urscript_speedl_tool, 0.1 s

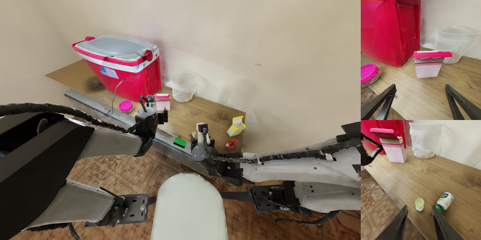R 89 447 230, -21 40 89, 97 0 23, 46. L -120 407 362, -2 28 96, 100 2 1, 93. Camera 511, 2 81 58, 100 -3 0

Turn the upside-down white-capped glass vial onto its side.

speedl(in_tool([0.000, 0.000, 0.000, 0.00, 0.00, 0.00]), a=5) # right
rq_move(131) # right
speedl(in_tool([0.004, 0.003, -0.003, 0.00, 0.00, 0.00]), a=5) # left
rq_move(1) # left
